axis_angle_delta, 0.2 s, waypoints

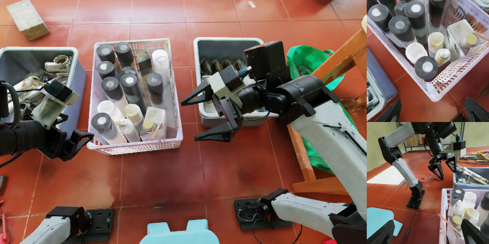R 206 -46 357, -25 96 -16, 97 24 -9, 88. L 228 236 283, 46 -34 -82, -61 -79 -1, 87. Camera 45 -1 717, 39 -6 -92, -6 -100 4

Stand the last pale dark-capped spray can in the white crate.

right position: 0.0 0.0 0.0; gripper: 8.8
left position: -0.6 -0.1 -0.7; rotation: -0.14 0.99 0.00 2.5; gripper: 8.8
